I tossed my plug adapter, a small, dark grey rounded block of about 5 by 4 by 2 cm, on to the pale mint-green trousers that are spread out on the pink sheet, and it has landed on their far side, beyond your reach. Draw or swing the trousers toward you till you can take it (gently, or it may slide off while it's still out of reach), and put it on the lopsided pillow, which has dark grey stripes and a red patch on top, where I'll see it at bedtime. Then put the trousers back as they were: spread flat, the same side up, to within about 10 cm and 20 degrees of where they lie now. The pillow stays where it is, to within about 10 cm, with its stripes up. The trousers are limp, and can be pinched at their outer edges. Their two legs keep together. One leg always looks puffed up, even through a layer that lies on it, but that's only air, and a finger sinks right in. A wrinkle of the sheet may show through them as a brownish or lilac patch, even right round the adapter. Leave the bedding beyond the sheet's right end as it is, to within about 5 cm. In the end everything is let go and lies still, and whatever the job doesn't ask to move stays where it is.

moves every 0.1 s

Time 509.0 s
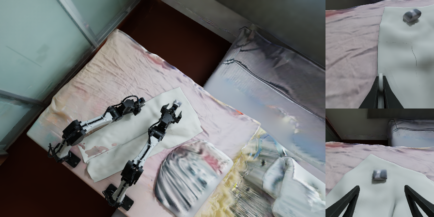C580 R518778298544551574586501449094 L466797308566565537549500413009

R501499503 L506492500502501497491
R501498501 L503492504502500498491
L502493505502499498491
L501493506502499498491
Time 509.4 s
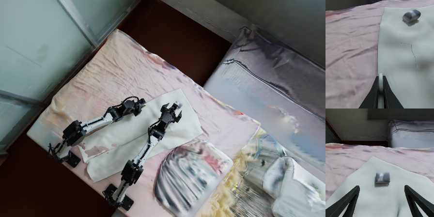C580 R518777299544550574585501448094 L466797307567565537548500412009

L501493505
L501493505
L501494505
L500495505
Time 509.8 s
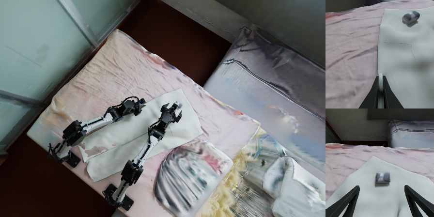C580 R518777299544550574585501448094 L467797307567564537548500412009

L500495505
L500496504
L500496504
L500496503
L500496503
L500496502
L500496502
L501497502
L501497502
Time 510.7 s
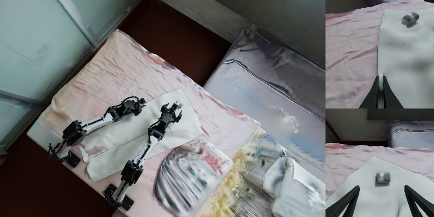C580 R518777299544550574585501448094 L467796307568564537548500412009

L501498501
L501498501
L501498501
L501498501
L501498501
L501498501
L501498501
L501498500
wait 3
R503505502
R506509505
R512516509500501500500
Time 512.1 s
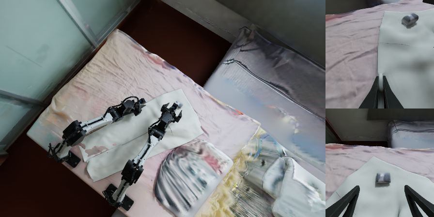C580 R518777300544550574585501448094 L467796308568563537548500412009

R515524513
R515531513
R514533512
R512530508
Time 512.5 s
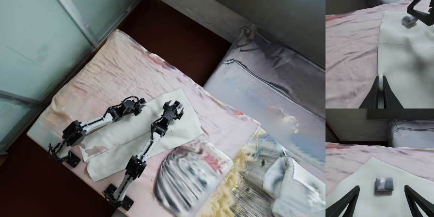C580 R522785305545550575585501448094 L467795308568563537548500412009

R511527505
R509523502
R508521501
R507517500
